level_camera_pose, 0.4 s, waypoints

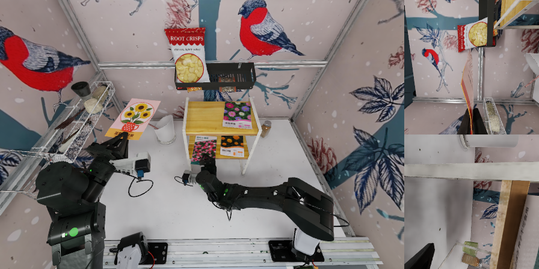R 11 666 383, -19 33 93, -3 -94 33, 88. L -227 358 296, 25 -3 97, 1 100 3, 3. Camera 796, 0 76 65, 100 0 0
R503667346481533593497406533088 L443589324525497597501600503003

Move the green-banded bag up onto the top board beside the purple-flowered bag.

R503657344482510598497400510071 L443589324525497597501600503000
